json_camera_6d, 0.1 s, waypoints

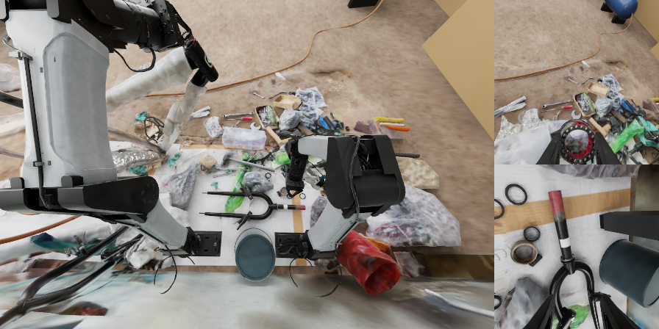R 196 119 621, 3 78 63, -19 62 -76, 46. L -163 -330 352, 34 -56 75, 93 9 -36, 34. Camera 799, -1 -36 -93
{"right": {"position": [0.196, 0.119, 0.621], "rotation": [0.981, 0.101, -0.167, -0.193, 0.620, -0.761], "gripper": 0.046}, "left": {"position": [-0.163, -0.330, 0.352], "rotation": [-0.138, -0.822, -0.552, 0.930, 0.085, -0.359], "gripper": 0.034}}

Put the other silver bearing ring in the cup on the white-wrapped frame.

{"right": {"position": [0.196, 0.119, 0.622], "rotation": [0.980, 0.101, -0.172, -0.197, 0.619, -0.760], "gripper": 0.046}, "left": {"position": [-0.163, -0.330, 0.358], "rotation": [-0.145, -0.828, -0.541, 0.928, 0.077, -0.365], "gripper": 0.031}}
